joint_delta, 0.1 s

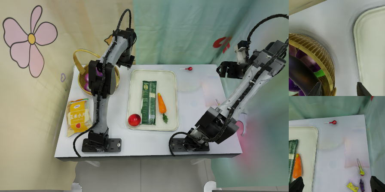R joints -44 77 98 -84 -29 -35, 251 -358 332, 61 7 -79, 0 -100 -9, 93. L joints -17 125 119 -80 -8 -1, 426 126 139, 10 12 -99, -26 -95 -14, 49. Camera -199 30 902, 49 -2 -87, -1 -100 2

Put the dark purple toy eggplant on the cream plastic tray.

R500500500500500500501 L576526551431507460499
